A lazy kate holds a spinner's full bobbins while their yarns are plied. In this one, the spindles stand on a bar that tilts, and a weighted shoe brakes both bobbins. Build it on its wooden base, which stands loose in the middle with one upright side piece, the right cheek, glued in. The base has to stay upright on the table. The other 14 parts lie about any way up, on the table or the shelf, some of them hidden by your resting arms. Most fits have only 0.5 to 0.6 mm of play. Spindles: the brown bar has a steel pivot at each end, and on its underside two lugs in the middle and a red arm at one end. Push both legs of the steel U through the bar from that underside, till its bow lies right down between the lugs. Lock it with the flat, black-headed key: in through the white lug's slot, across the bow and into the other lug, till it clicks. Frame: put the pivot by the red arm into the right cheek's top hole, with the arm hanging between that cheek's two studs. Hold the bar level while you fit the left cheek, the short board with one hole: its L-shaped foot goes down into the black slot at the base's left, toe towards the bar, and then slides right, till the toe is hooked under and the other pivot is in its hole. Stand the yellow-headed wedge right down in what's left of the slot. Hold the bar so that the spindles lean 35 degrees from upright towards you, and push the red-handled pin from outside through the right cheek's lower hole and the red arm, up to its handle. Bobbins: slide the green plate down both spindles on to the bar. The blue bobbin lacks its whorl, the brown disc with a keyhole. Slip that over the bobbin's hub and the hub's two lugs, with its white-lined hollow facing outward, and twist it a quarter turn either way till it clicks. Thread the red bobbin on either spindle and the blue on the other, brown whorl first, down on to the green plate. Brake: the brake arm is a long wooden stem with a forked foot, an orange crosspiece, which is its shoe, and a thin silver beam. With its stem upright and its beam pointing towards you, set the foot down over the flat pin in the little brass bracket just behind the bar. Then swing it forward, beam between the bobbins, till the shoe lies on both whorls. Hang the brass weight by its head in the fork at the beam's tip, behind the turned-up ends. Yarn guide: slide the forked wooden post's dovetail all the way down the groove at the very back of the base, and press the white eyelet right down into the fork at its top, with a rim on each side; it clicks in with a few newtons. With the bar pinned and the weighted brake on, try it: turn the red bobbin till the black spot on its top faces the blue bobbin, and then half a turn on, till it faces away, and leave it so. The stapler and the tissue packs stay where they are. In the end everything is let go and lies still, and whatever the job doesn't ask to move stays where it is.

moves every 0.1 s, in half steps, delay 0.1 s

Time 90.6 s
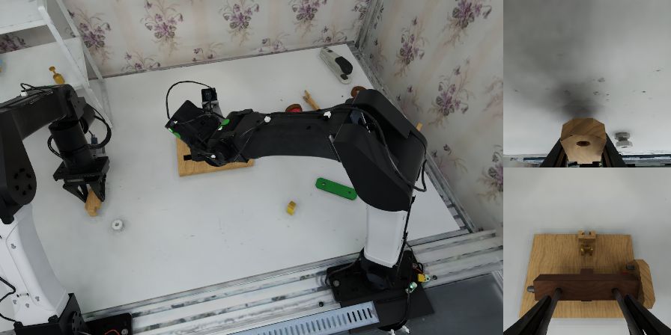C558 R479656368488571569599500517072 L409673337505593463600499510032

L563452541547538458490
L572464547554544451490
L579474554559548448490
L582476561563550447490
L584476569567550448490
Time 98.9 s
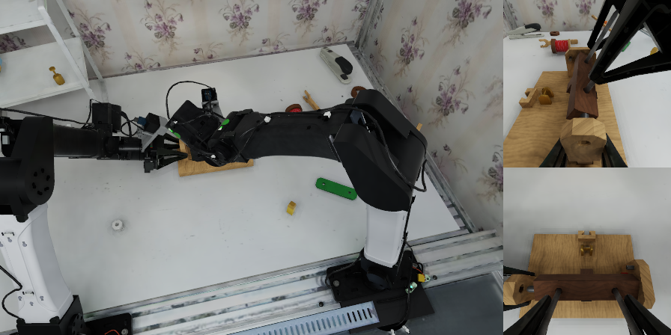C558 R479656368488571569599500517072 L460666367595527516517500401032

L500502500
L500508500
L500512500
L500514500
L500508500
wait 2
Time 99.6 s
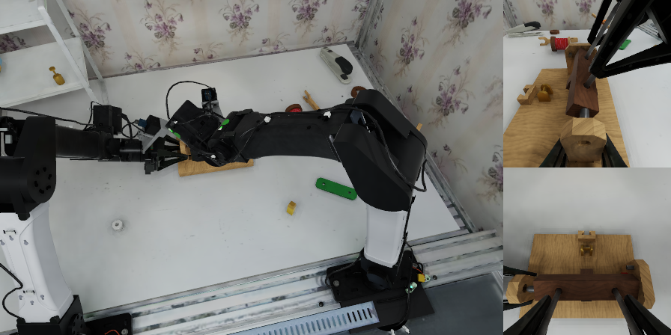C558 R479656368488571569599500517072 L460668367595527516517500401032

hold
R498500500
R496502499
R494500499
R496500499
R494500499
R494500499
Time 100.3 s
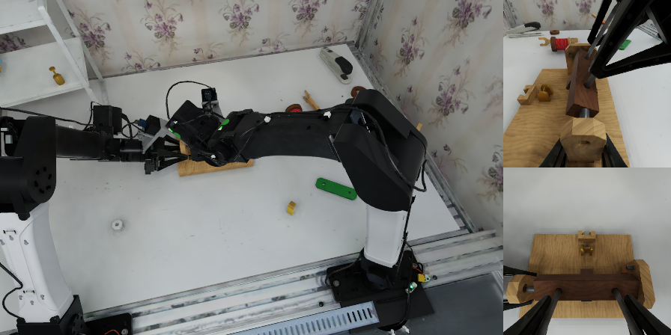C558 R479656368488571569599500517072 L460668367595526516517500401032

R494500499
R494500499
R494500501
R494500501
R496500499
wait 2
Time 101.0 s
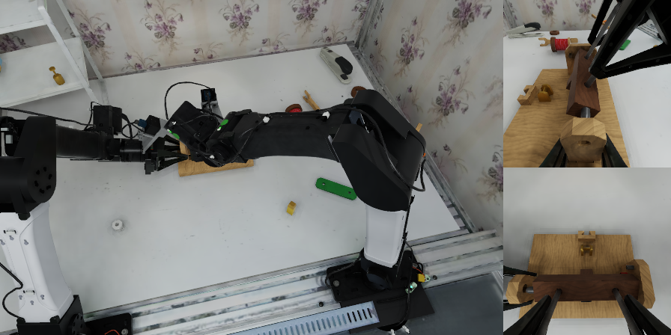C558 R479656368489571569599499516072 L460668367595526516517500401032

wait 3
L504502499
L509500498
L511500498
L512502500
L512502500
L512502502
L514502503
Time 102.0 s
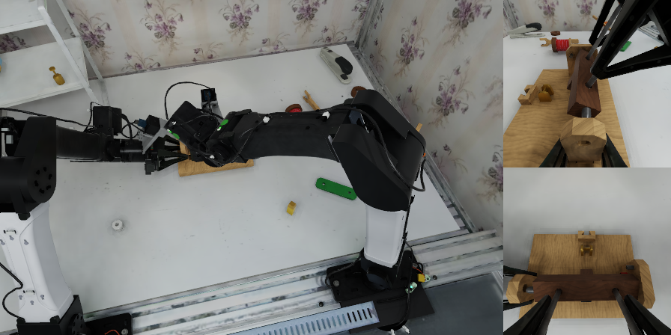C558 R479656368489571569599499516072 L460668368595525517518499402032

L516502501
L518502501
L520502502
L522502504
L520502504
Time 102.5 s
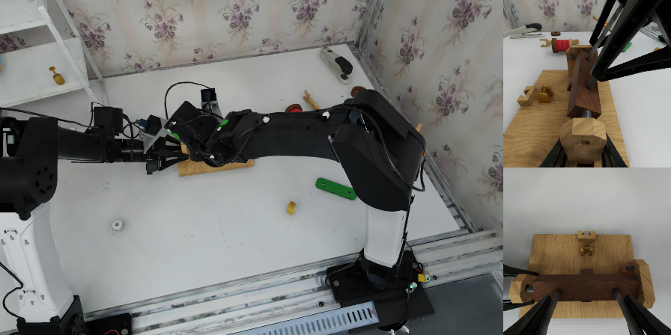C558 R479656368489571569599499516072 L461668368595525517518499402032

L518502503
L518502503
L516502503
L516502503
L518502501
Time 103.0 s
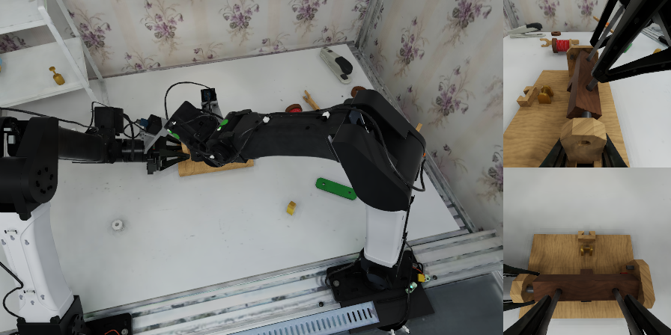C558 R479656368489571570599499516072 L462668368595525517518498402032

L516502503
L514502503
R496500499 L514502503
R494500499 L512502502
R494500499 L512502502
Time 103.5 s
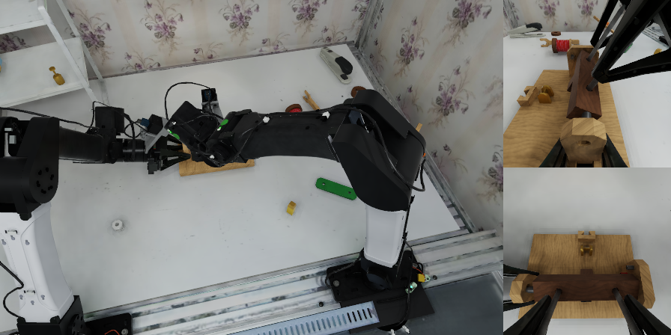C558 R480656368490571570599499516072 L462668368595525517518498402032

R494500499 L512502502
R494500499 L512502502
R494500499 L510502500
R494500499 L510502502
R494500499 L512502500
R496500499 L512502502
R496500501 L510502502
R496500499 L510502502
R496500499 L504502501
R496500499 L500502500
R496500499 L494502501502504502490
R496500499 L492502500
R496500499 L494502501
R496500499 L494502501
R496500499 L494502501
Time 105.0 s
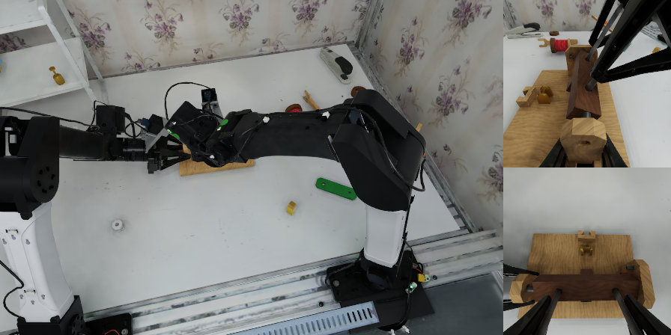C558 R480656368490571570599498516072 L462668368595526516517499401032

R496500499 L494502501
R496500499 L494502501
R496500499 L494502501
R496500499 L494502501
L494502501
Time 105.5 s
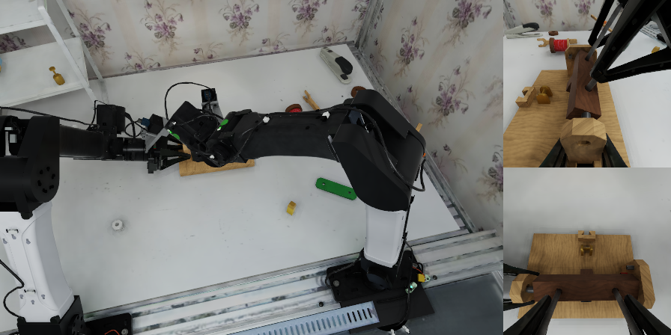C558 R480656368490571570599498516072 L462668368595526515516499401032

L494502501
L496502499
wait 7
R498500502500500500490
R498502502500502498490
hold
hold
hold
hold
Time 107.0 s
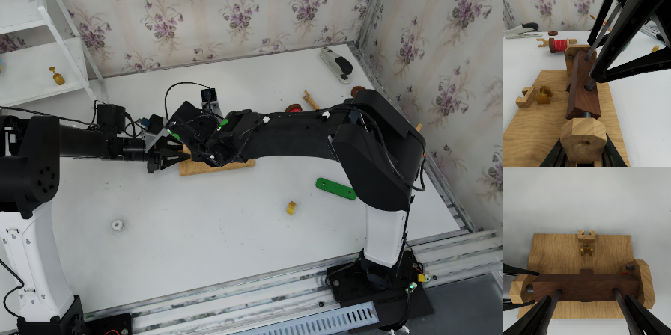C558 R480656368490571570599498516072 L462668368595526515516500401032

hold
hold
R504498503
R504498503
R504500501
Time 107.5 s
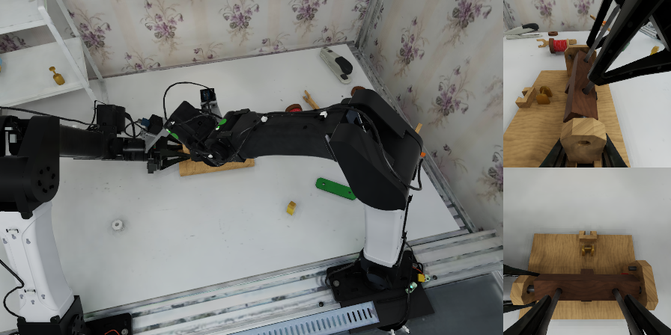C558 R479656368490571569599498516072 L462668368595526515516500401032

hold
R504500501
R504498501
R504498501
R504498501
R504498501
R504500501 L504500499
R504500501 L510500500500502500490
R504500501 L512500500
L514498501
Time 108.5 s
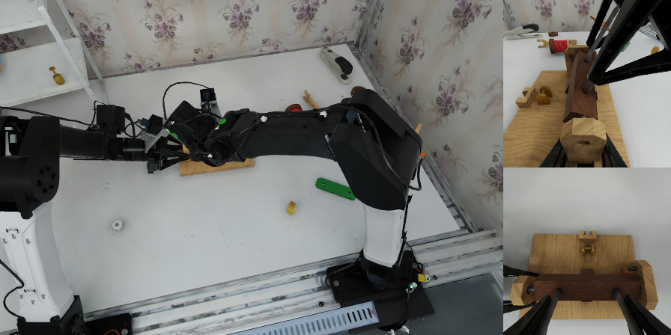C558 R479656368490571569599498516072 L462668368595525515516500401032

L514500503
L516500501
L518500501
L522500502502500500490
L520500502
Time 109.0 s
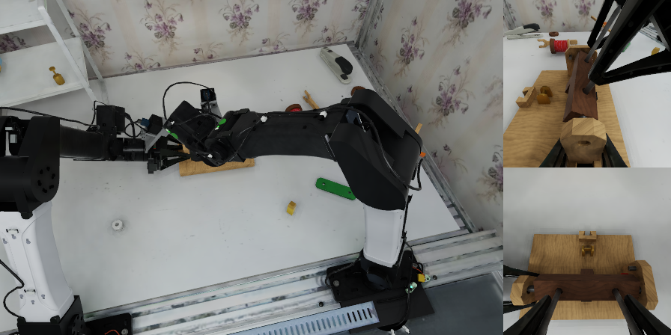C558 R479656368490571569599498515072 L462668368596525516516499401032

L520500502
L520500502
L520500502
L520500502
L520500502
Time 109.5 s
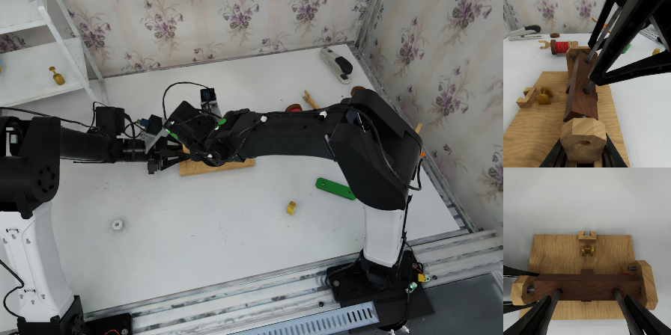C558 R479656368490571570599498515072 L462668368596524516517499401032

L520500502
L520500502
L518500501
L518500501
L518500501
L518500501
L518500501
L518500501
L516500501
L516500501
L516500501
L514500501
L514500501
L514500501
L514500501
L514500501
L514500501
L514500501
L514500501
L512500500
L512500500
L512500500
L506500501
L500500500
L496500501500500502490
L494500501
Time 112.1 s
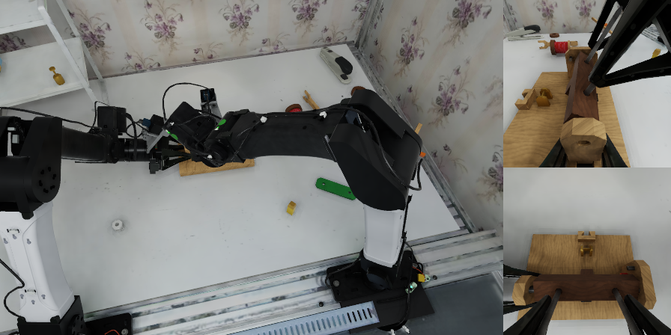C558 R479656368491571570599498515072 L463668368596524516517500401032

L489500502
L487500502
L487500502
L488500500499500504490
L488500500
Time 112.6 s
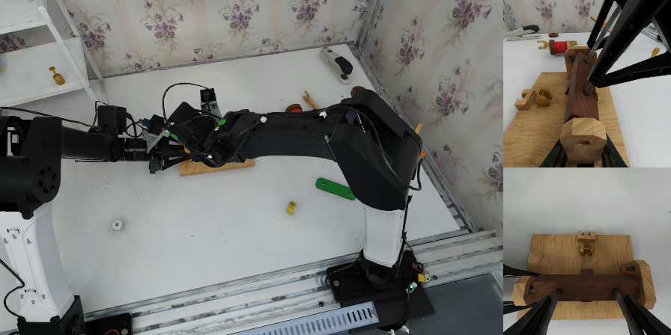C558 R479656368491571570599497515072 L463668368596525516516500401032

L488502500
L490500500
L489500502
L487500502
L489502502
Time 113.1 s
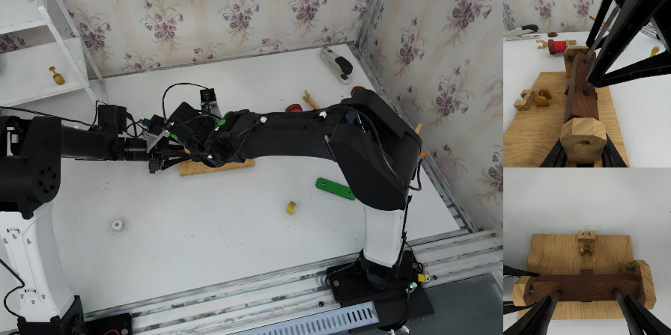C558 R479656368491571570599497515072 L463668368596526515515501401032

L490502500
L490500500
L490500500
L492500500
L492502500
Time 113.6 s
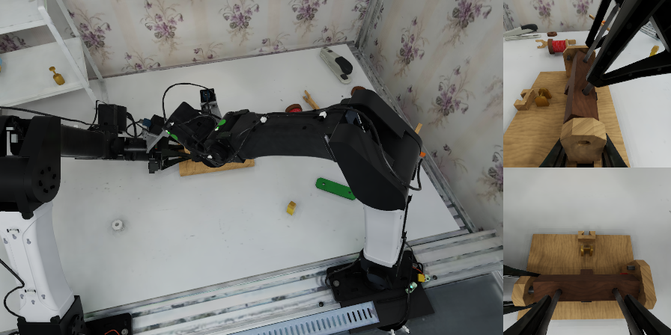C558 R479656368491571570599497515072 L463668368595526515515501401032

L492502500
L494500501
L494500501
L494500501
L494500501
L494500501
L494500501
L494500501
L494502501
L494500501
L494500501
R500500500 L494500501
R502498502 L494502501
L494500501
L494500501
L494500501
L494500501
L494502501
L494502501
L494502501
L494500501
L494500501
L494500501
L494500501
L494500501
L494500501
L494500501
L494502501
L500500500
L506500499500500500490
L510500500
L512500500
L514500501
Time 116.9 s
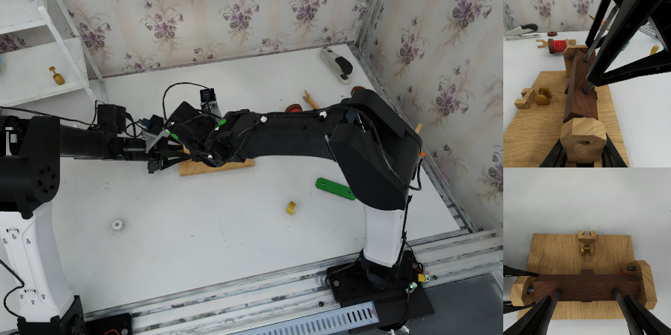C558 R479656368491571570599498516072 L462668368595526515515500401032

L516500501
L518500501
L518500503500500500490
L520502502
L520502502
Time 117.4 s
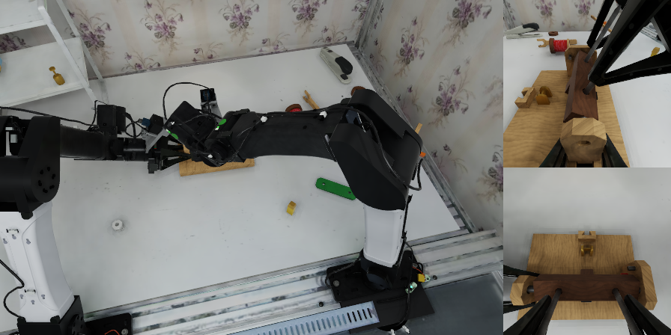C558 R479656368491571570599498516072 L462668368595526515516499401032

L520502502
L520502502
L518502501
L518502501
L520502502
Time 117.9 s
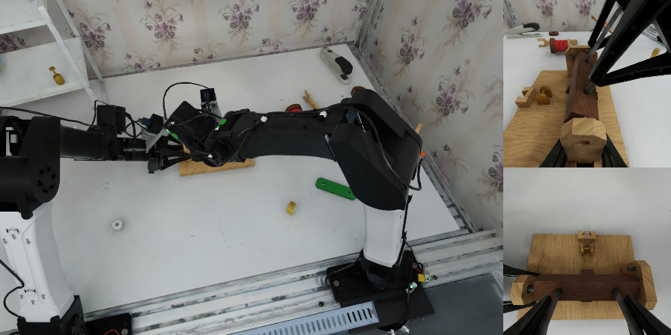C558 R479656368491571570599498516072 L462668368595525516517498401032

L518502501
L516502501
L516502501
L516502501
L516502501
L516502501
L516502501
L516502501
L516502501
L516502501
L516502501
L510502500
L504502501
L498502500502500500490
L492500500
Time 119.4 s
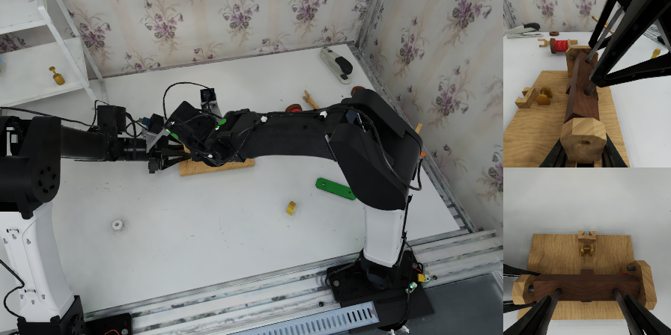C558 R479656368491571570599498516072 L463668368595525516517498401032

L492500500
L490500500
L488500500502500502490
L490500500
L492500500
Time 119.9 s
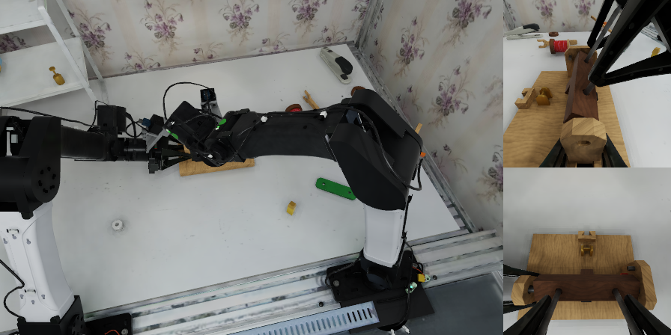C558 R479656368491571570599498516072 L463668368595526515516500401032

L492500500
L492500500
L492500500
L492500500
L492500500
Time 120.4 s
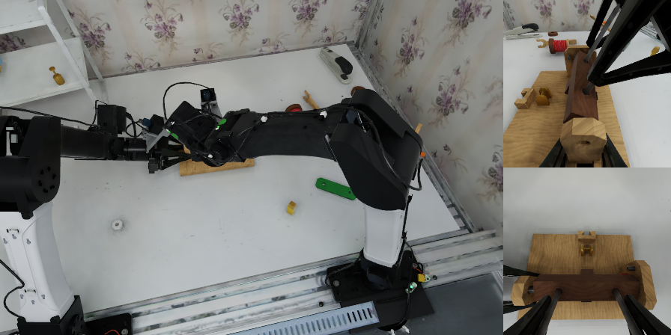C558 R479656368491571570599498516072 L463668368595526515516500401032

L492500500
L492500500
L492500500
L494500501
L494500501
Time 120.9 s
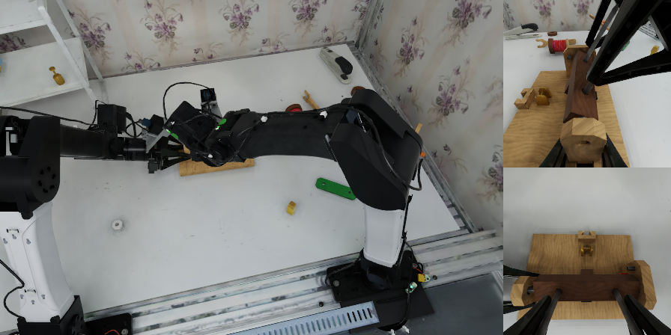C558 R479656368491571570599498516072 L463668368595526515515501401032

L494500501
L494500501
L494500501
L494500501
L494502501
L494502501
R498498500500498502490 L494500501
R500498502 L494500501
L494500501
L496500501
L496500501
L496500501
L496500501
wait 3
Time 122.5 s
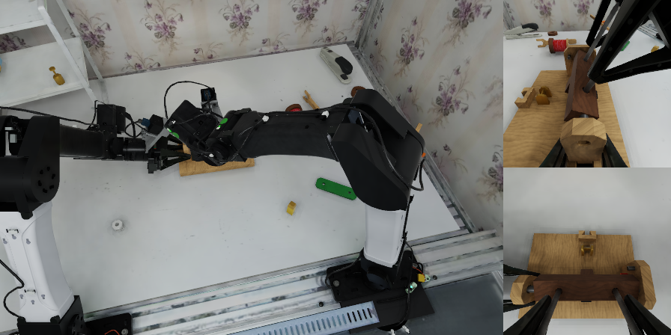C558 R479656368490572569599498517072 L462668368595526515515500401032

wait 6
L502500500
L508500500500502500490
L508500500
L510500500
L514500501
L516500501
L518500501
L520500502
L522500502
L522500502
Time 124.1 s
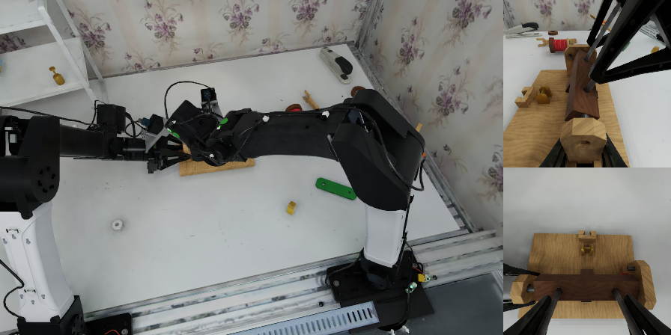C558 R479656368490572569599498517072 L462668368595526515516499401032

L524502503
L524502503
L524500503
L524502503
L524502503
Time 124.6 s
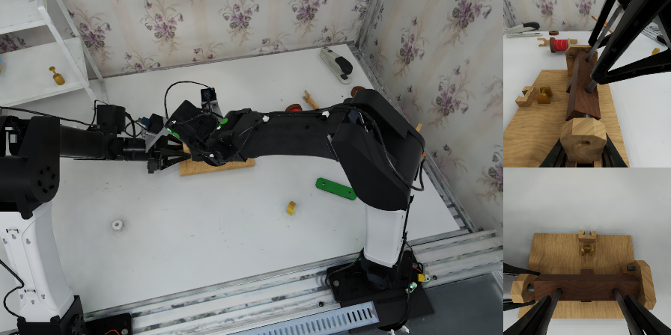C558 R479656368490572569599498517072 L462668368595526515517498401032

L522502502
L522502502
L520502502
L516502501
L510502500
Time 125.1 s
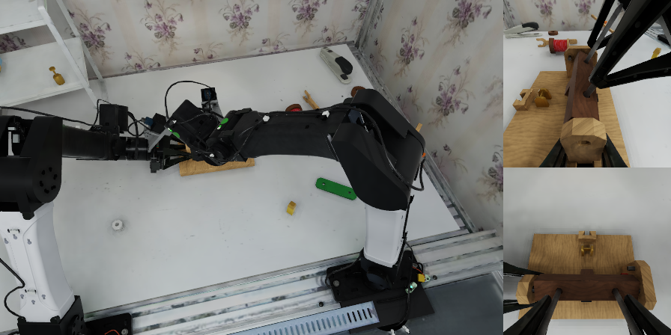C558 R479656368490571569599499516072 L464668368595526515516499401032

L506500499
L506502499
L506500499
L506502499
L506500499
L506500499
L506500499
L506500499
L506502499
L506500499
L506500499502500500514
L506500499502500500513
L506500499500500500512
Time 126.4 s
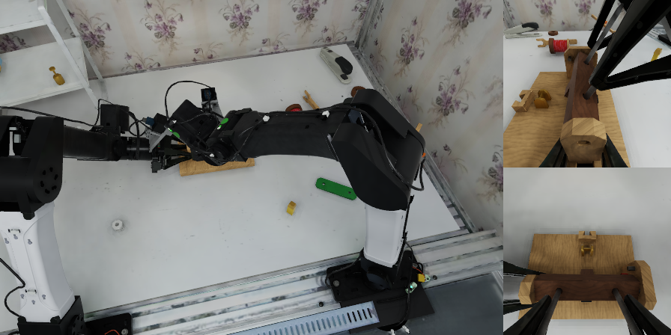C558 R479656368490571569599499516072 L465671368594530517518497402043

L504482503505504493500
L499474504506504489500
L499474504506506489500
L500476502506506491500
L502478500505506493500
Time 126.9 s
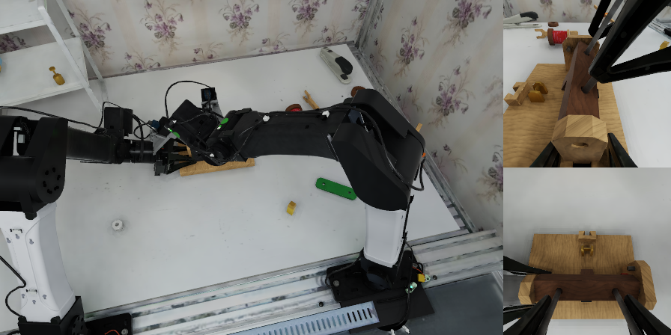C558 R479656368490571569599499516072 L465671368594530517518497402043

L502484500505504495500
L500490500
L498494500
L498496502
L497496504
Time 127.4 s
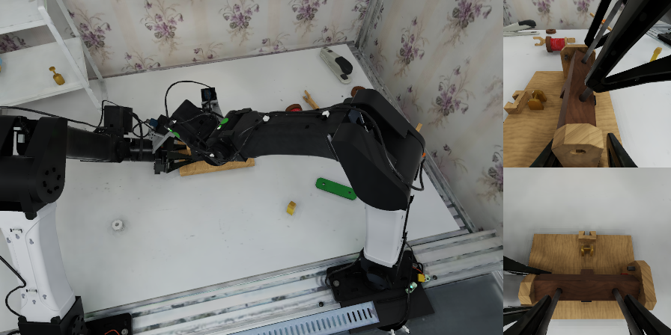C558 R479656368489571569599499516072 L466669368595527515516498401043

L497498504
L497498504
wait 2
L489498502
L479496502
L476494499
